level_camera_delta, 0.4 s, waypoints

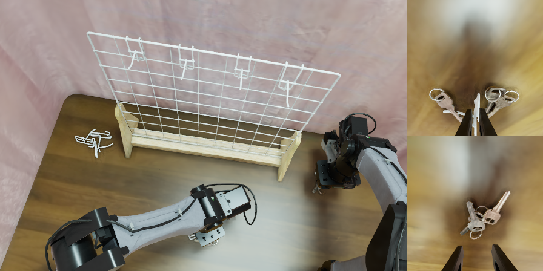R 349 897 250, 0 100 -1, 100 0 1, 36. L 8 916 133, -2 100 0, 46 1 -89, 10. Camera 947, 1 92 40, 100 -1 0

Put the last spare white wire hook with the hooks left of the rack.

R500500500500500500499 L495498497500500500490
